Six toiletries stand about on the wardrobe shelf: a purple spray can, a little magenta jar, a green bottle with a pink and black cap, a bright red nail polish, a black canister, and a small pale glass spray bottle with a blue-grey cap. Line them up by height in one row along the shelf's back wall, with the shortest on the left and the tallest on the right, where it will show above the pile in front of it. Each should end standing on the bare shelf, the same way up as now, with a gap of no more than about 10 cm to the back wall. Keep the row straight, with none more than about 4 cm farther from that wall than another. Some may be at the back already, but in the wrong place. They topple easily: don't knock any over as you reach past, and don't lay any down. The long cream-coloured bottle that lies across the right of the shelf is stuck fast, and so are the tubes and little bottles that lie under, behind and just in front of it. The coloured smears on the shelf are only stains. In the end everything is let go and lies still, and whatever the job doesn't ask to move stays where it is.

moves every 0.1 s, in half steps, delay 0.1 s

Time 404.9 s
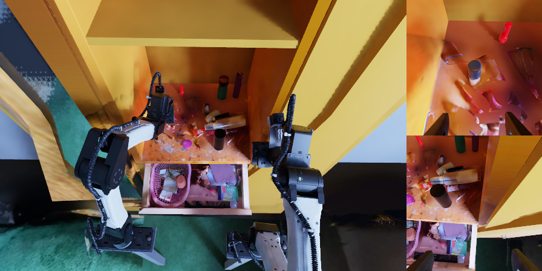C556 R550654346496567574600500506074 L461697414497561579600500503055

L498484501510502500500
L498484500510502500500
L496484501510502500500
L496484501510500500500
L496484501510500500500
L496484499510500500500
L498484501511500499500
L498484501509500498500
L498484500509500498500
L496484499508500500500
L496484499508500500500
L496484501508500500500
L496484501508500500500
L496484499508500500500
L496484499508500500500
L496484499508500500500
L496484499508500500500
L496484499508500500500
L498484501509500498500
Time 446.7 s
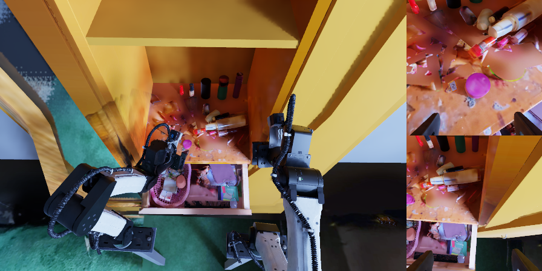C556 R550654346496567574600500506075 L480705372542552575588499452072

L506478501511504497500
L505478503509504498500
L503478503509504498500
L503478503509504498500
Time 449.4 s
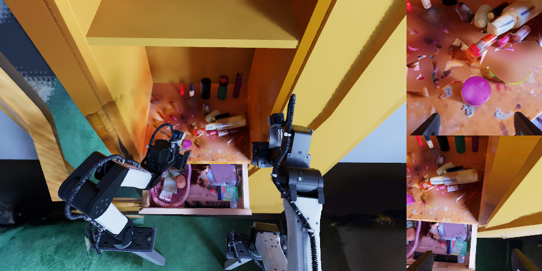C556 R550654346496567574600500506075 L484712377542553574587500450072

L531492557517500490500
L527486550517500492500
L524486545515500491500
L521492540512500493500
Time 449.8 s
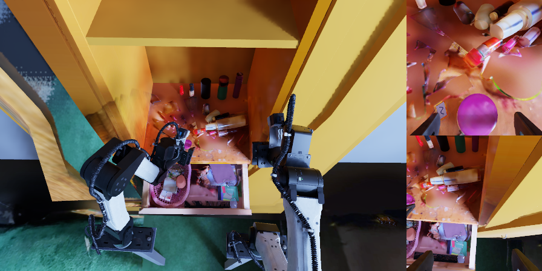C556 R550654346496567574600500506075 L487715383543549575587500450072

L518496535510500494500
L514488528509500496500
L511482523507500496500
L507484514507500496500
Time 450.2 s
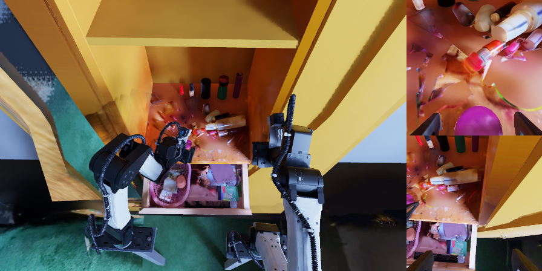C556 R550654346496567574600500506075 L488717385544548576587500450072

L504488509505500497500
L501494504502500499500
L499500498
L497502495500500500500
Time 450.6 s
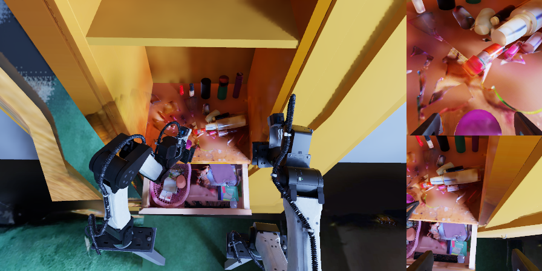C556 R550654346496567574600500506075 L488716385544547576587500450072

L497502495
L497502497
hold
hold
L498500500500500500460
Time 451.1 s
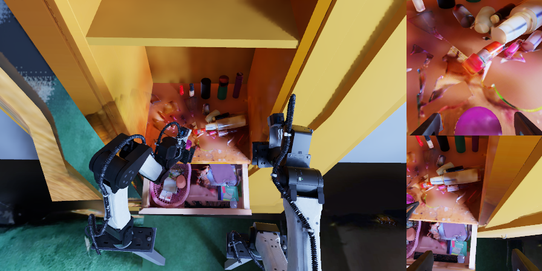C556 R550654346496567574600500506075 L488716385544548576587500450072

L498500500500500500460
L498500500500500500468
L498500500500500500486
L498500500500500500486
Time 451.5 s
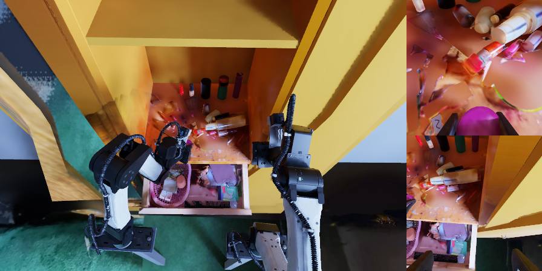C556 R550654346496567574600500506075 L488716385544548576587500450037

L498500500500500500486
L504474507502500499490
L510446517505500497490
L489414536509490498490
L467382556510480500490
L458404578508472500490
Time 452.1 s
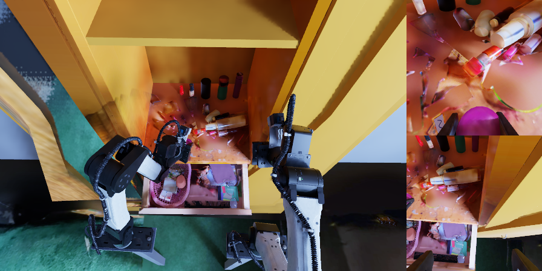C556 R550654346496567574600500506075 L488709386544547577587500451037

L446444594502464500490
L439492594493460502490
L452514566489468503490
L452514566491466502490
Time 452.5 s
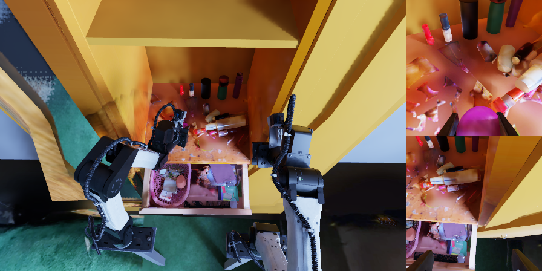C556 R550654346496567574600500506075 L482703399534545583593500462036

L452500577494464500490
L448490598498460500490
L453486579500464498490
L452490575500464500490
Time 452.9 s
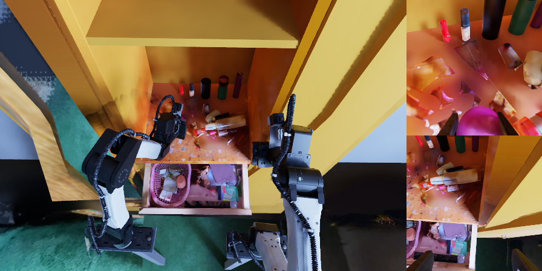C556 R550654346496567574600500506075 L478703409524546586596500473036

L452496577498462500490
L447494596498458500490
L450492576500464500490
L449494574500464500490
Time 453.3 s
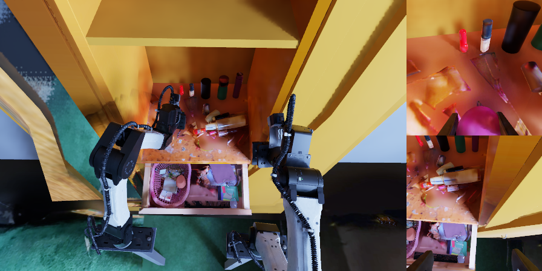C556 R550654346496567574600500506075 L475703420513546588599499486036

L448500576498462501490
L446500592498458500490
L450498568498464500490
L447498565498462501490
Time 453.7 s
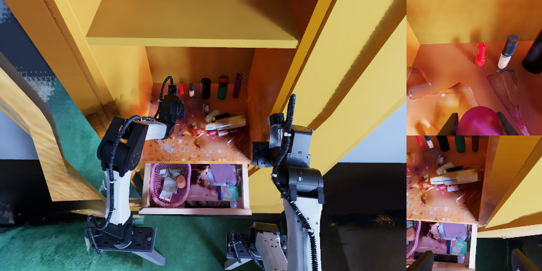C556 R550654346496567574600500506075 L471703431503546589600499497036

L443502570498462501490
L441502588500458502490
L443502562498464501490
L440506559498466501490
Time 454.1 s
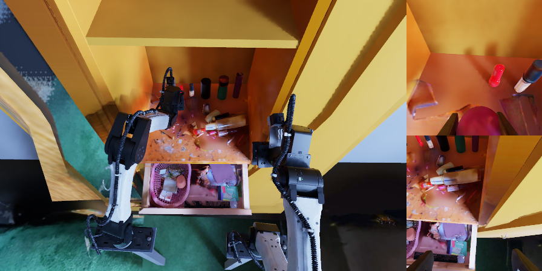C556 R550654346496567574600500506075 L467703443492545589600499510036

L439508563495466503490
L436508581498464501490
L439536571495466503490
L446558552493470502490
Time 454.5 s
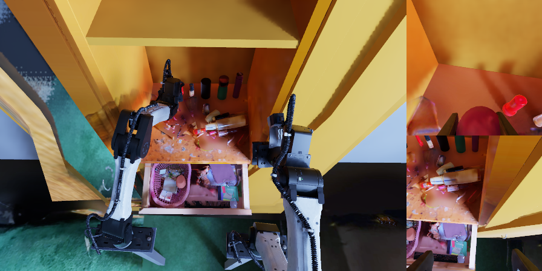C556 R550654346496567574600500506075 L463703454483544588598498520036

L456574536493476504490
L464562522493480504490
L470542521500484502490
L473520526506484500490
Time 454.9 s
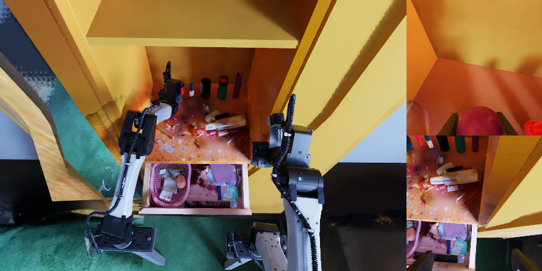C556 R550654346496567574600500506075 L461716458479549585597501524036

L475502527511484499490
L473502518508484500490
L471506509504486501490
L480506505502488500490
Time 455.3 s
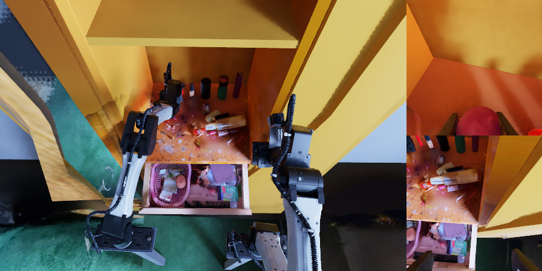C556 R550654346496567574600500506075 L461716460479547586597499524036

L485506502502492500490
L492506500500494500490
L496506499
L503506497500496502490
L505506495498498501490
L503506495
L503506495
L501506494
L503506495
L503506495
L501506494
L503506495
L503506495
L503506495
L501506494
L503506495
L501506496
L501506496
L501506494
L501506494
L501506496
L501506494
L501506496
L501506496
L503506495
L501506496
L503506495
L501506496
L501506496
L503506497
L501506496
L501506494498498501521
L501506494498498501521
L501506494498498501516
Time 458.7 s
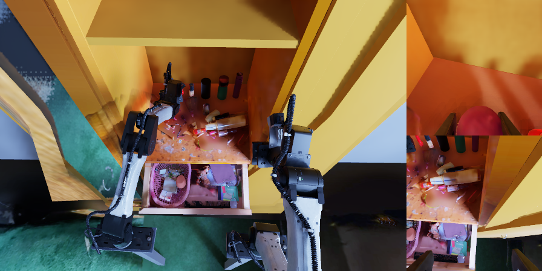C556 R550654346496567574600500506075 L461717460479547586597499524056

L501504496
L499474498502498500500
L499444498504498499500
L502416492
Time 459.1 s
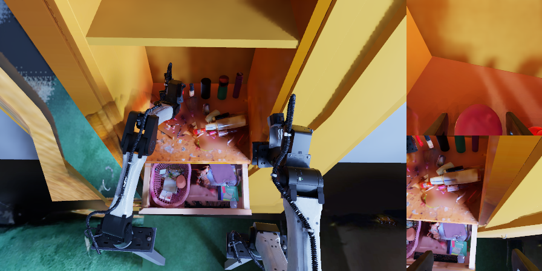C556 R550654346496567574600500506075 L462717459479547585597500524056

L507384487
L514362460511502497500
L518360435516504496500
L523392417511510497514
